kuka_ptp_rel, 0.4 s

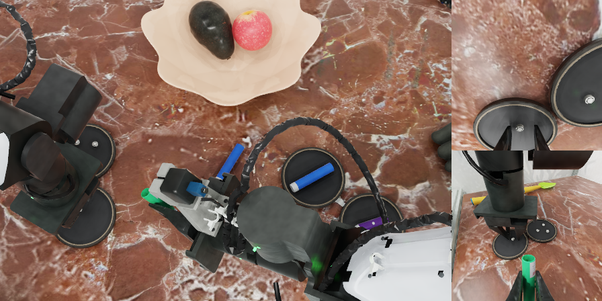R joints 66 99 27 53 0 -1, 171 86 91, 38 86 -33, 91 -41 0, 14. L joints -26 84 39 -45 1 -86, 188 209 20, -1 -2 -100, 87 -48 0, 23. Camera 4 2 718, 35 1 -94, 1 -100 -1

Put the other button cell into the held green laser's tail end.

R: GRIP(7.1)
L: PTP_REL {A1 -0.18, A2 -0.03, A3 0.00, A4 -0.04, A5 -0.02, A6 -0.29}
L: GRIP(23.3)
